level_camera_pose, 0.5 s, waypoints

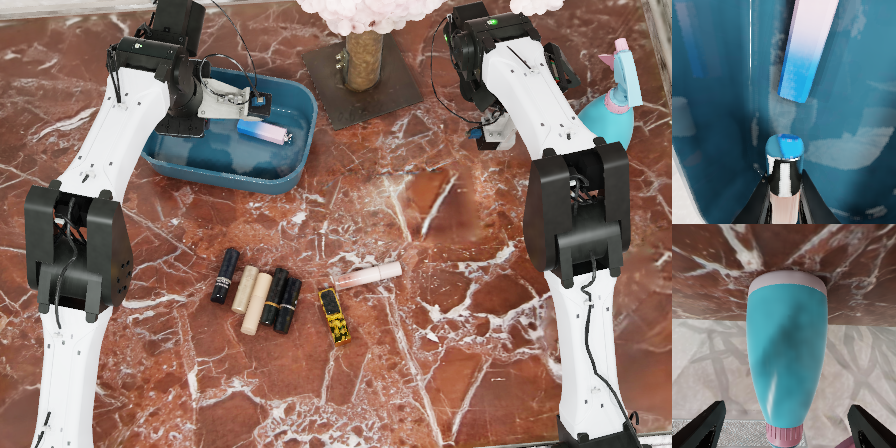R 322 1033 613, 81 58 11, -14 1 99, 87. L -196 1103 655, 6 95 31, -9 32 -94, 21. Camera 1149, 0 92 40, 100 0 0
R581758403581558511486501599087 L451776414506595531491532406021

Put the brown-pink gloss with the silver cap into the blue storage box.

R581758403581558511486501599088 L451780414509595530489531406000
